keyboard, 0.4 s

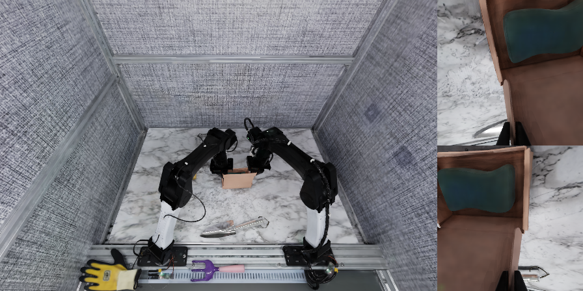R 161 752 442, -18 97 -13, 98 19 0, 6. L 25 755 432, 15 98 -16, 99 -16 -6, 6. Camera 881, 0 77 64, 100 0 0

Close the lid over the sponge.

R> x3 L> a1 f1 s1 x2
